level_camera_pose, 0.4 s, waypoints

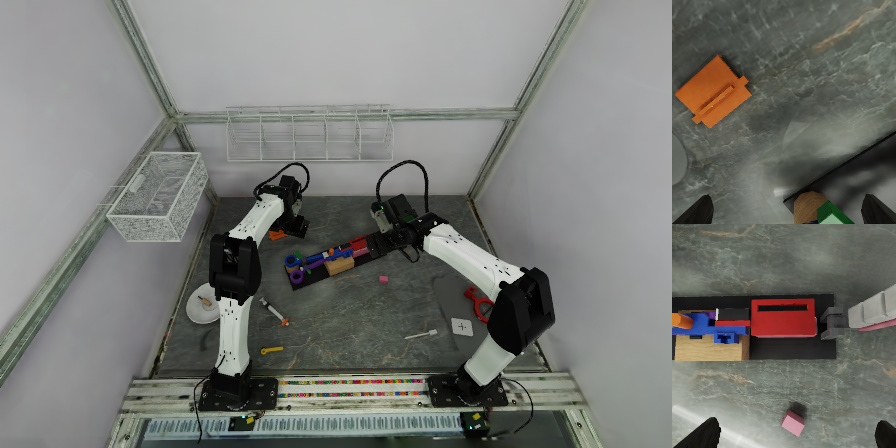R 153 694 501, -20 86 47, 92 -1 40, 92. L -155 762 589, -1 97 25, 97 7 -24, 89. Camera 871, 1 77 64, 100 -1 0
R538673375480586547592499540092 L461691397499597525597507476089

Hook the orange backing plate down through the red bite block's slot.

R538673375480586547592499540093 L452698409491594534599505512090
